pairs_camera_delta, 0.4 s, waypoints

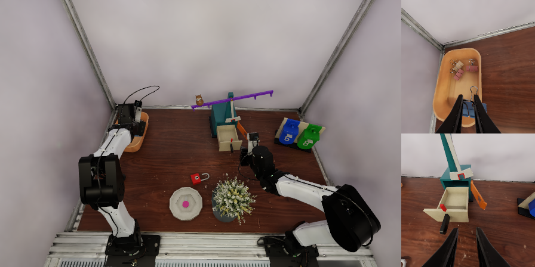R 204 66 922, -14 -44 89, 99 -8 11, 29. L -308 -41 968, -16 -14 98, 95 23 19, 18. Camera 894, 2 -62 -79

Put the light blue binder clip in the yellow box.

R: position x=+0 y=+0 z=+0 grip=+1 | L: position x=-45 y=+6 z=+27 rotation rx=-1.2 ry=-6.2 rz=-6.1 grip=-5
